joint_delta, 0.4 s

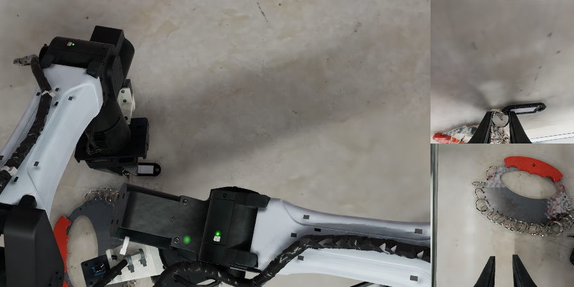R joints 59 106 74 -34 -13 -28, 182 86 86, 0 46 -89, 100 0 0, 20. L joints -28 138 112 -80 8 -10, 332 95 17, -33 1 -94, -28 -96 8, 20. Camera 142 7 773, 23 -7 -97, -32 -95 -1

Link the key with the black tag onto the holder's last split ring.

R500500500500500500501 L505378416547497544480
